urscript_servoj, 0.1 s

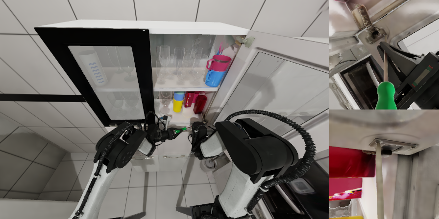R joints 4 110 29 58 28 87, 413 -293 46, 83 -41 -36, -43 -8 -90, 5. L joints -35 143 66 76 42 -56, 378 -163 46, 22 -97 -3, -52 -14 84, 19. Camera 54 -21 582, 69 -9 -72, -11 -99 2
servoj([0.0619, 1.9268, 0.4981, 1.0051, 0.4842, 1.5163]) # right
rq_move(242) # right
servoj([-0.6080, 2.5009, 1.1441, 1.3219, 0.7363, -0.9809]) # left
rq_move(204) # left

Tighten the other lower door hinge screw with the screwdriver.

servoj([0.0619, 1.9272, 0.4981, 1.0055, 0.4862, 1.5164]) # right
rq_move(248) # right
servoj([-0.6077, 2.4972, 1.1416, 1.3158, 0.7411, -0.8152]) # left
rq_move(255) # left
